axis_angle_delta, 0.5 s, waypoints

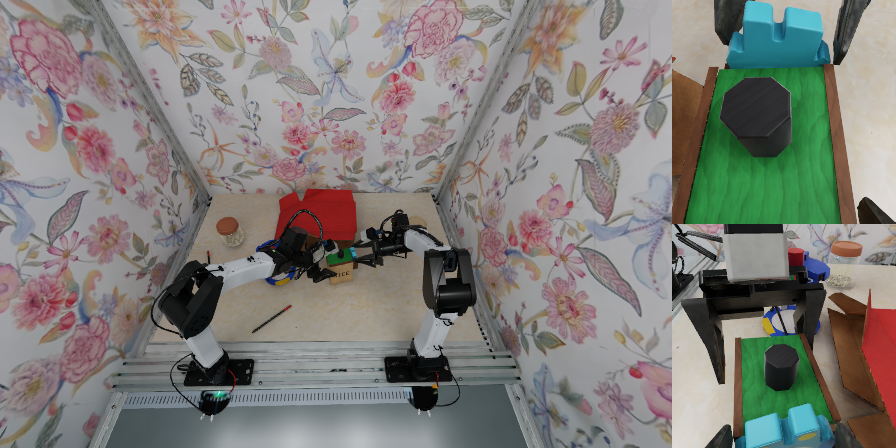R 336 -127 147, -1 96 -28, 100 2 3, 57. L 316 -39 106, 17 -79 -58, -98 -22 1, 82. Camera -121 -50 881, 63 -1 -78, -2 -100 0

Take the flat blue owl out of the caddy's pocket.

right position: -0.2 0.0 -1.6; rotation: 0.00 1.00 0.00 3.0; gripper: 5.2
left position: -0.1 -0.2 -0.4; rotation: 0.81 0.57 -0.14 0.2; gripper: 6.1
